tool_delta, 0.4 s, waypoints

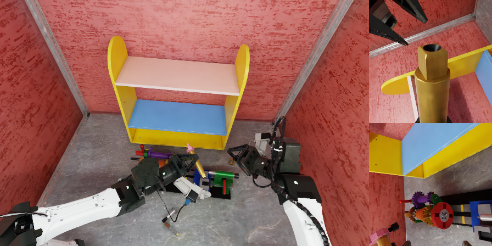R 187 572 360, -56 50 66, 59 80 -12, 44. L 51 573 344, 82 7 57, -23 95 21, 18. Camera 882, 2 75 66, 100 -3 0

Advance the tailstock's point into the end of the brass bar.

R490581507500473556499 L507531518470461473482
